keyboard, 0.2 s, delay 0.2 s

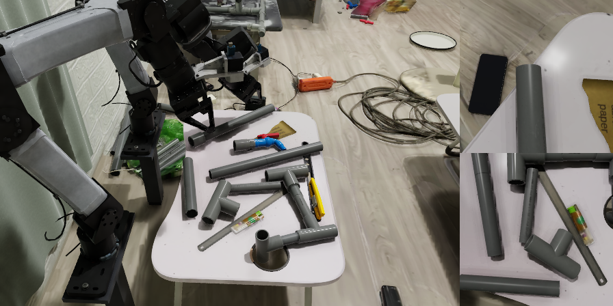R -46 418 616, 43 90 8, 20 0 -98, 66. L 64 565 945, 53 77 36, 56 1 -83, 58. Camera 653, 0 64 77, 100 0 0

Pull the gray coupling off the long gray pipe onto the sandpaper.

R> a1 w1 x1 L> d1 f3 x1
